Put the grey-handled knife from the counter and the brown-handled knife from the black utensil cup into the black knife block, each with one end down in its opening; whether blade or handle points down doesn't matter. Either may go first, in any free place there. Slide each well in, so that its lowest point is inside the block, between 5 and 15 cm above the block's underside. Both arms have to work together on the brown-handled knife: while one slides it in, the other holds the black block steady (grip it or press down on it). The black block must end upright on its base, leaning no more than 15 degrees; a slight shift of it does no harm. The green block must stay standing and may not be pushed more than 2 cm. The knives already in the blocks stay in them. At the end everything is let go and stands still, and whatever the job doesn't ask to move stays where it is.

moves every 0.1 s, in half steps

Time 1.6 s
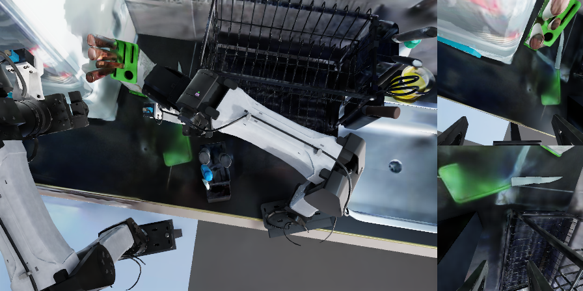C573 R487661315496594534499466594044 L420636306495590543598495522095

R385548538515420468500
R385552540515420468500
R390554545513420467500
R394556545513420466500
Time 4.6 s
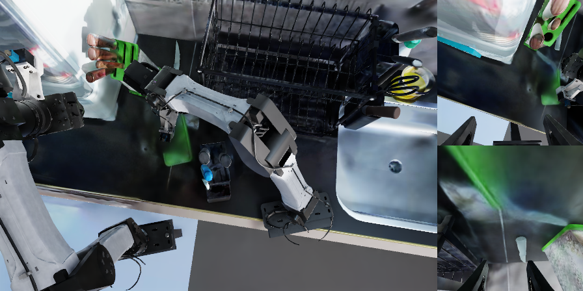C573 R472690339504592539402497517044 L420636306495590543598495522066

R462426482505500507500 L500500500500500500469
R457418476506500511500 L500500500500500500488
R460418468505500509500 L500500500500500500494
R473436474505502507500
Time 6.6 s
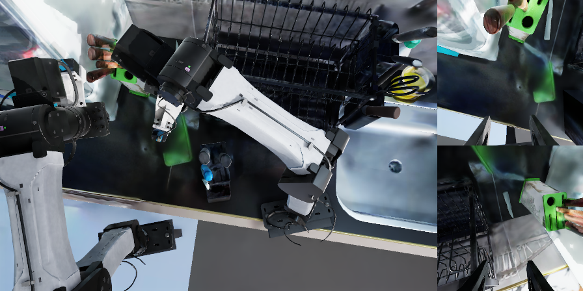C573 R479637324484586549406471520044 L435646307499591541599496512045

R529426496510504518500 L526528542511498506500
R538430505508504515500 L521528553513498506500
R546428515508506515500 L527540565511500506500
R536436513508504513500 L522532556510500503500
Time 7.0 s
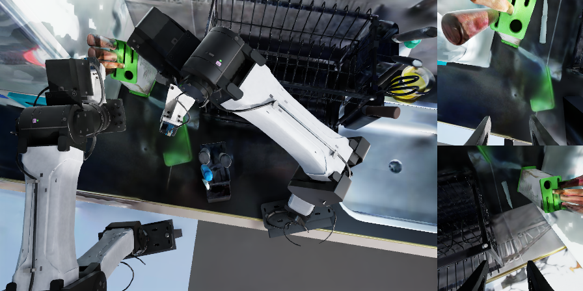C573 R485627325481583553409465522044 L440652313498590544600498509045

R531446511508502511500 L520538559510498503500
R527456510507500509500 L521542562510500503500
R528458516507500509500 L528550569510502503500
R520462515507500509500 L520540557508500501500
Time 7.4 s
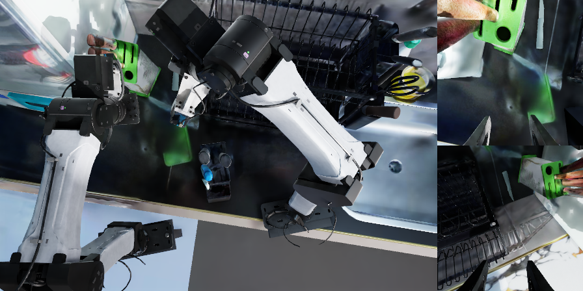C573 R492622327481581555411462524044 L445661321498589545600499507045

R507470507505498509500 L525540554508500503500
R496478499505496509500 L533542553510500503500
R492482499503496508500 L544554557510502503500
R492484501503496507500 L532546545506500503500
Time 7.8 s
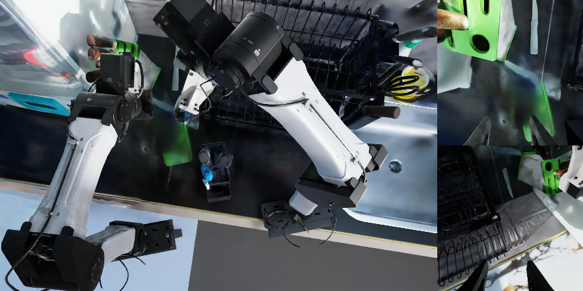C573 R493621328480581556411461524044 L450667327498589546600500504045

R492486503503498507500 L532542545508498503500
R492486503503498507500 L538540548512498504500
R492488503503498507500 L551550550510500503500
R492490503503498505500 L539544540508498503500
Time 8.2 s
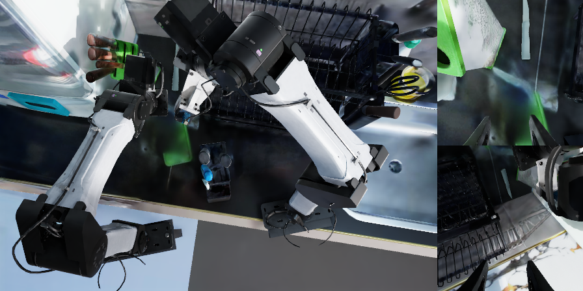C573 R493620327478580555411460523044 L457675332498588548600501501045

R493490503 L533536551510498503500
R493492503 L531530563512496504500
R495496503 L539534576514498504500
R496500501 L531522565512498504500
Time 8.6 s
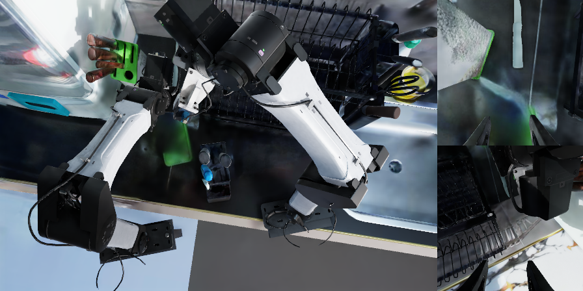C573 R492619328477579556412458522044 L463684339497588548600503500045

L521504578516498502500
L510492586518498501500
L509494592518498501500
L505502579514500502500
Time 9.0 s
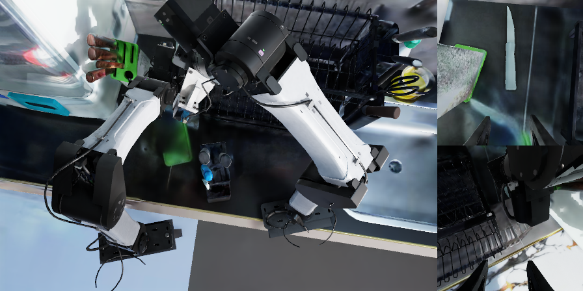C573 R492619328476579557412458522044 L467687350497585552600503500045

L502502557510500503500
L497498548510500503500
L491496545510500503500
L489498545508500503500
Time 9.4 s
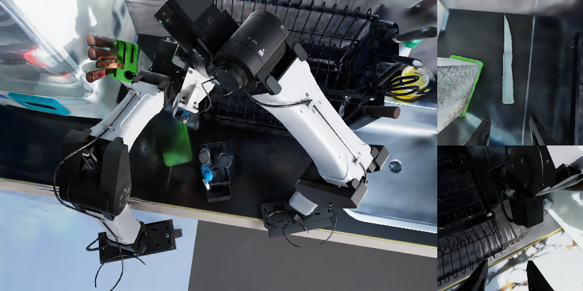C573 R492619328476579557412458522044 L468688355498584554600503499045

L488500541506498503500
L491500537506500503500
L493500533506500503500
L493500533506500503500
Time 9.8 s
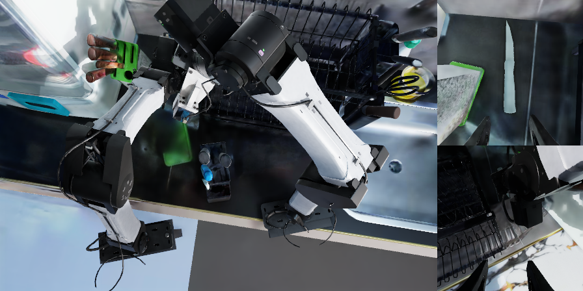C573 R492619328476579557412458522044 L467689359497584555600503500045

L493500533
L492498529
L493496523
L493496517
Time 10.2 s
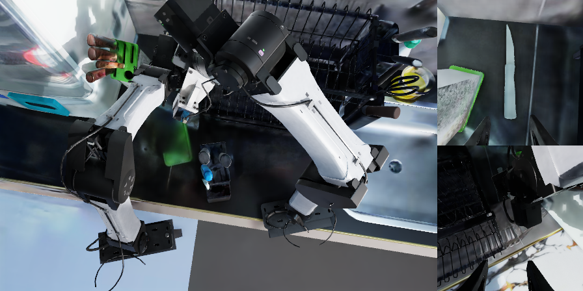C573 R492619328476579557412458522044 L467689361497583555600504500045

L493496517
L493496517
L494496513
L495498507
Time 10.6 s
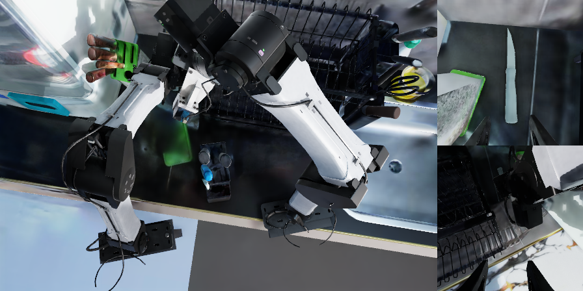C573 R492619328476579557412458522044 L467689363497583556600504500045

L497500504
hold
hold
hold
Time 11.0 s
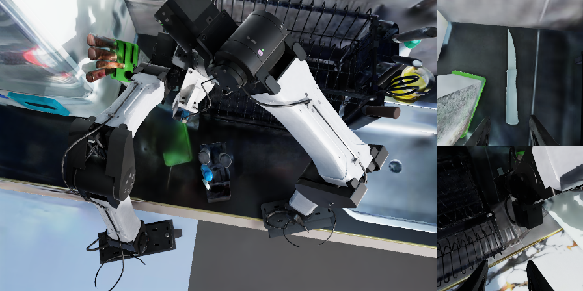C573 R492619328477579556412458522044 L466689363496582557600505500045

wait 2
L498526500
L498550500500502500500
L496558497
L497568490
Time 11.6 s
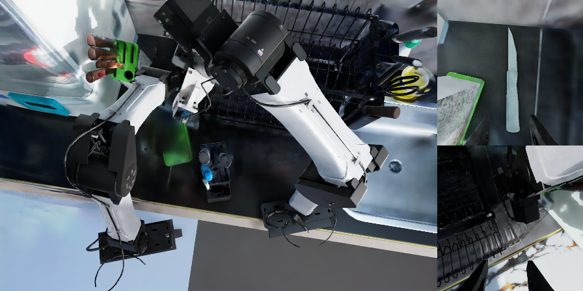C573 R492619328477579556412458522044 L466693364496581558600505500045

L499558490
L501548492
L501542492
L501538492
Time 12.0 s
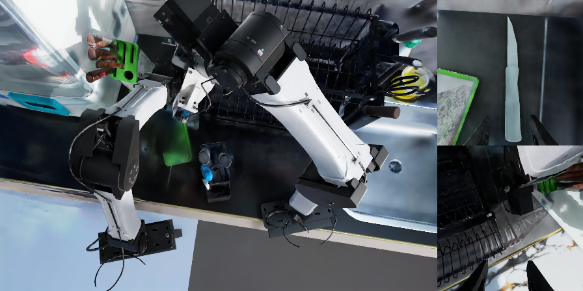C573 R492619328477579556412458522044 L466700364496582558600505500045

L501530490
L502528488
L500530486
L500536484
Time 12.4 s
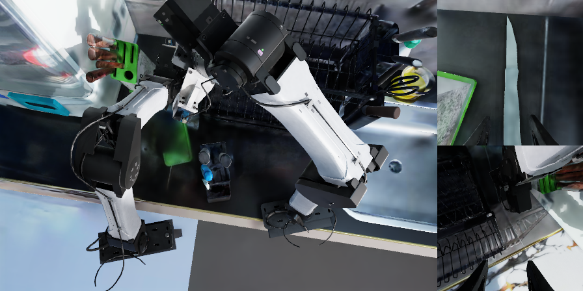C573 R492619328477579556412458522044 L466701365496581559600505500045

L500540484494502501500
L500536484494502501500
L500528484
L500520484
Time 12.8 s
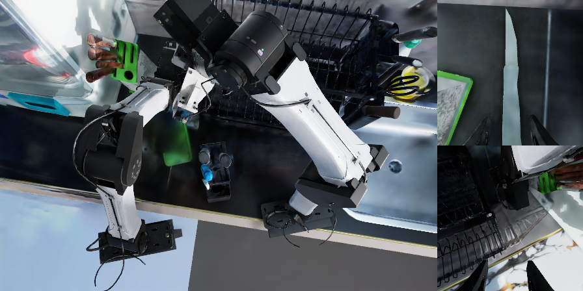C573 R492619328477579556412458522044 L466704365496581558600505499045

L500518484
L500518484
L501518482
L500516484
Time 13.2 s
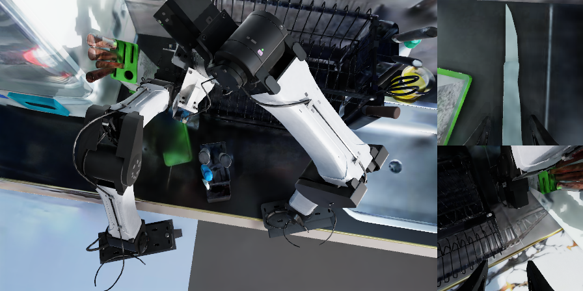C573 R492619328477579556412458522044 L466706364496582557600505499045

L501510490
L503502496
hold
hold
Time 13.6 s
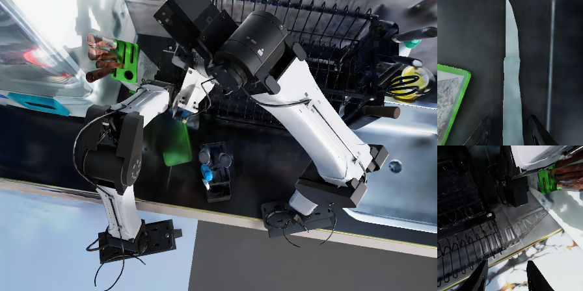C573 R492619328477579556412458522044 L466706363496582557600505499045

L502500498500500500460
L502500498500500500460
L502500500500500500477
L502500500500500500480
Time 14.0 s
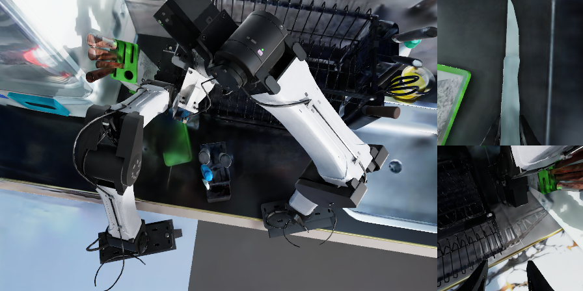C573 R492619328477579556412458522044 L466706363496582557600505499022

L500500500500500500480
L500500500500500500480
L503482476500504500490
L507466452500508500490
L509464426498514500490
L516462415500520498490
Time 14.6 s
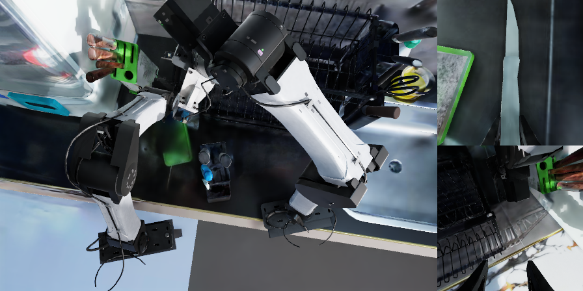C573 R492619328477579556412458522044 L465706355497584555600506496022

L524462419503524496490
L527464425507526497490
L527466439509526495490
L526468449511524495490
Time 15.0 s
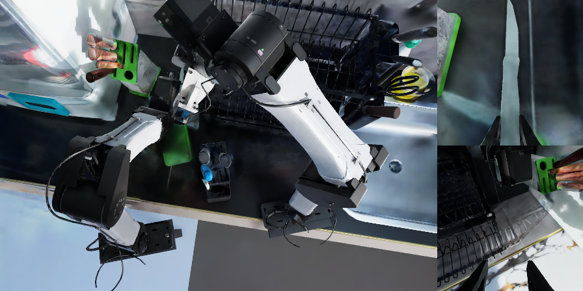C573 R492619328477579556412458522044 L466705340503585552599506485022

L525470467511520495490
L524474477511516495490
L520480485511514495490
L518484486511512495490
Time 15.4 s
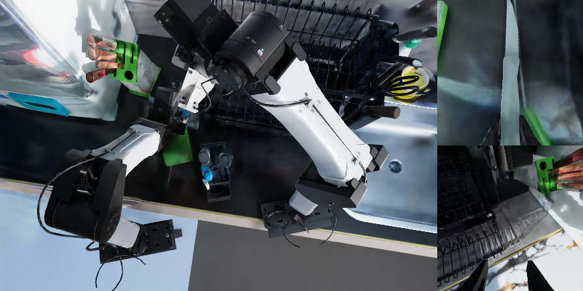C573 R492619328477579556412458522044 L468705334506585552598506479022

L516482490511510495490
L517482492509510495490
L515482494509508495490
L514488498509506495490
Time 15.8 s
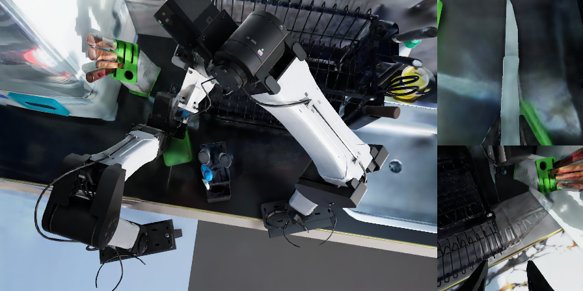C573 R492619328477579556412458522044 L468706331508584554597506476022

L514492502507506495490
L512498504505504497490
L512496502505504497490
L512496504505504497490
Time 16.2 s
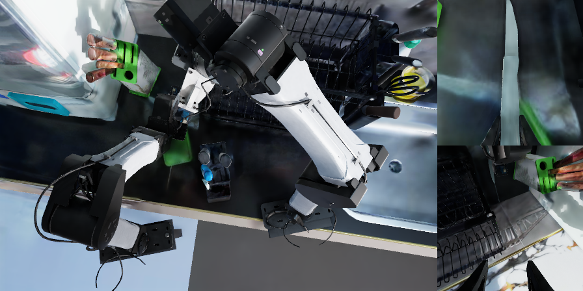C573 R492619328477579556412458522044 L468706331509583555597506476021

L510496503
L510496501
L510494501
L510496501
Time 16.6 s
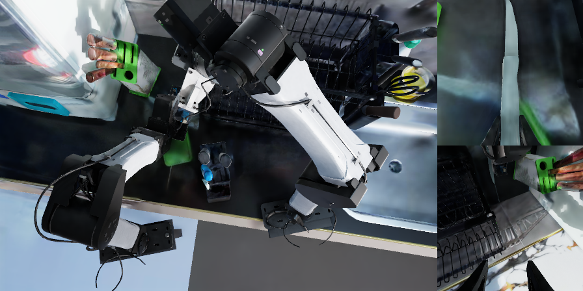C573 R492619328477579556412458522044 L469706331510583556597505475021

L510496501
L506496503
L504496503
L502496502
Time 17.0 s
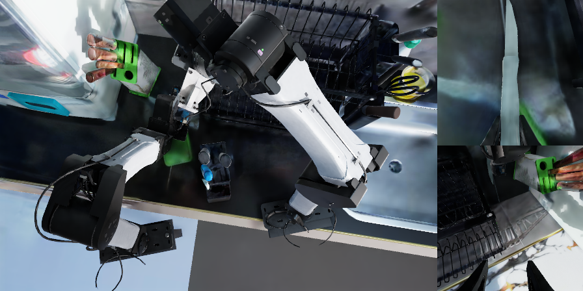C573 R492619328477579556412458522044 L470706331511582556596505474021

L500496502
L500496502
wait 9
L500498502500500500520
L500498502500500500520
L500498502500500500517
hold
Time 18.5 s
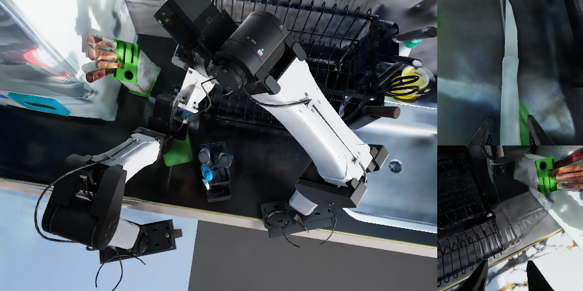C573 R492619328477579556412458522044 L470706331511582556596505474040

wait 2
L497484492
L494470483
L479440465500496498500
L464422444499492496500
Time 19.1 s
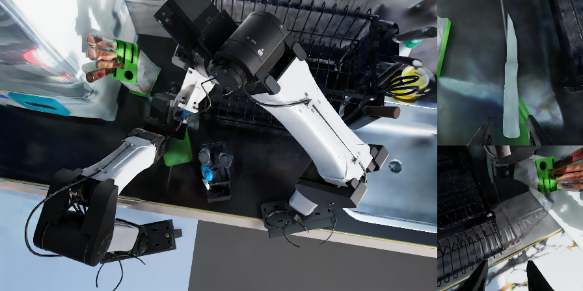C573 R492619328477579556412458522044 L470700331512580558596505474040

L436412438495480489500
L412414441490468482500
L399422441485460478500
L405420444484458471500
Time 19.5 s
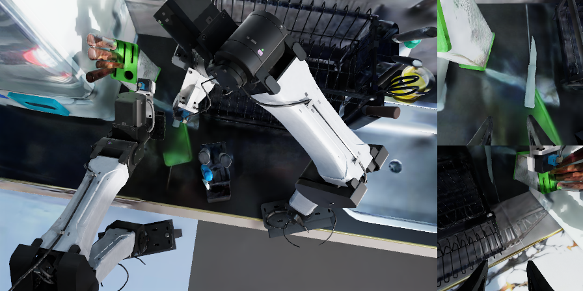C573 R492619328477579556412458522044 L455678324509575565599497490040

R488522488496500499500 L413412445486458468500
R475542476492500497500 L415408443489458466500
R453576465487498494500 L417410442491458464500
R439584461486500496500 L419412442491460462500
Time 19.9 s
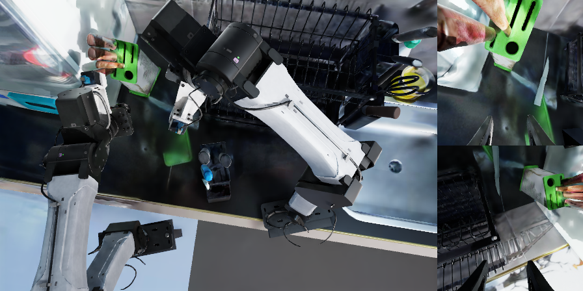C573 R488629323481585550408466522044 L438659319503572569598483514040

R435596476488502496500 L419412446492460460500
R434606493489506494500 L420412452492460460500
R432616498489508494500 L435428458493466463500
R428620496489508494500 L450450467491472462500
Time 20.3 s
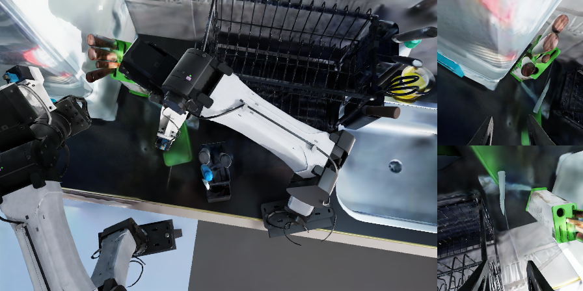C573 R479648320488590542406476525044 L422640313496569572589470534040

R428616482490506497500 L481488475490486470500
R427610471492506499500 L500508486489494476500
R443614490492504499500 L513518492490500482500
R460620512490504499500 L508514497494500487500
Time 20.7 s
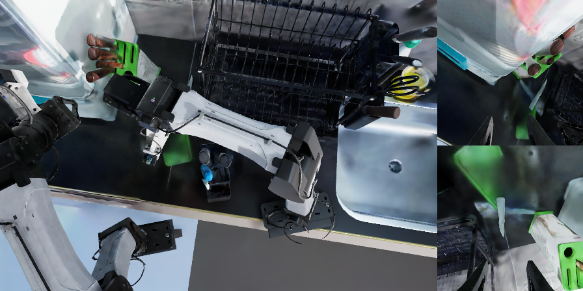C573 R470667316493593537405483525044 L420639310499572570585464539040

R487618549488504498500 L506510501495498489500
R507610576486502498500 L504506501497498492500
R514594573490500501500 L502506500497498493500
R510582554493496503500 L500502500
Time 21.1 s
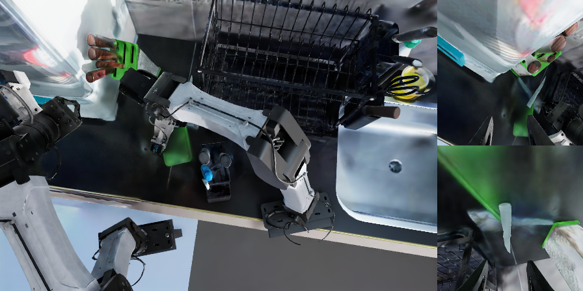C573 R472685327497595531406487531044 L421640310501573569583462540040

R497552522495492503500
R487526504497492506500
R486508500497494506500
R492506499
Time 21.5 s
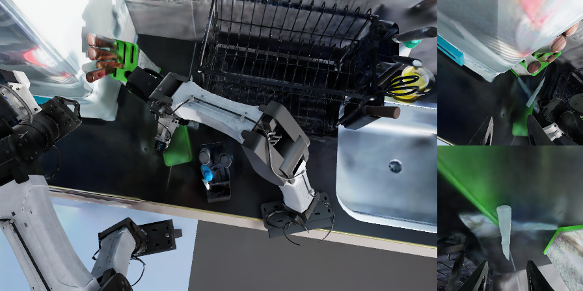C573 R472689329495595530405486529044 L421640310501573569583461540040

R499506496
R499506496
R501506496
R503506496
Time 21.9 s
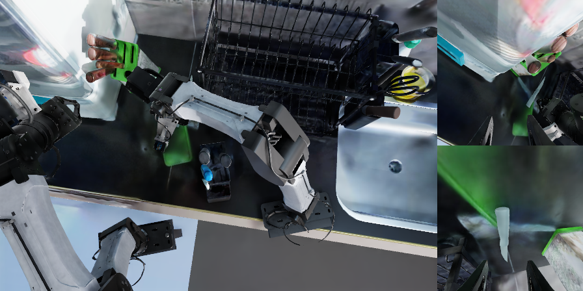C573 R471689328494595530405486528044 L421640310501573569583461540040

R503506496
R502504498
hold
hold
R493530493
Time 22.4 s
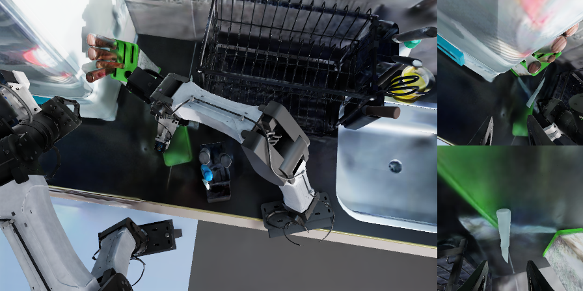C573 R471690328494596529405486527044 L421640310501573569583461540040

R488552488
R488556488500500498500
R487552492
R484538498
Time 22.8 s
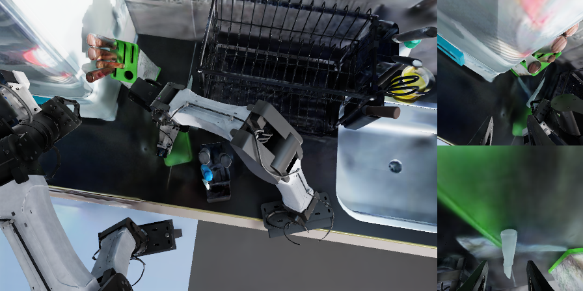C573 R471699326497596527404489526044 L421640310501573569583461540040

R488530502505502505500
R488528502505502505500
R490524503506502503500
R490514501
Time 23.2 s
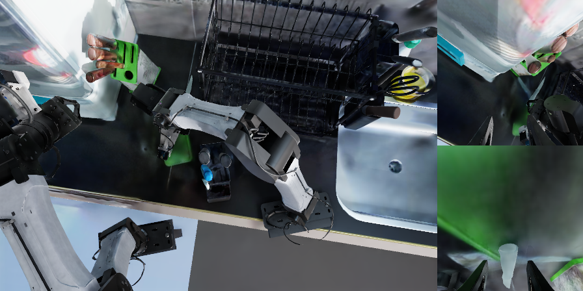C573 R471704326496596528404488526044 L421640310501573569583461540040

R492512501
R493512503
R498516502
R498520502
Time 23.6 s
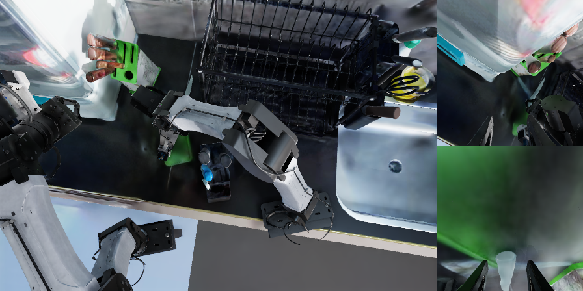C573 R470706326495596528404487525044 L421640310501573569583461540040

R500516502
R498508502
R498508502
R497506504
R498506502
R498506502
R498508502
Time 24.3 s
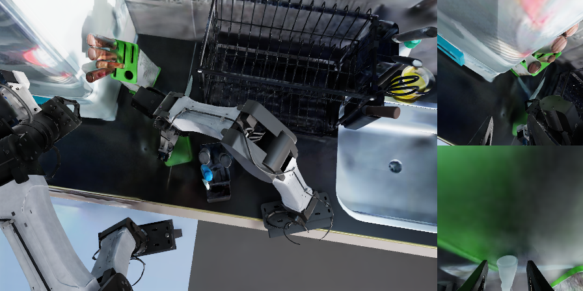C573 R470707326495596529404488526044 L421640310501573569583461540040

R497506504
R497506504
R497506504
R497506504502504502460
